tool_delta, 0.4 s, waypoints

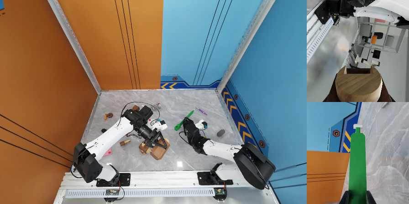R 219 769 456, 1 33 95, 22 92 -32, 24. L 36 618 213, 76 32 -57, 31 -94 -12, 52. Camera 892, -1 78 63, 100 2 0

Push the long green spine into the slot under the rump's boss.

R506422437548482555476 L552497506500499498459
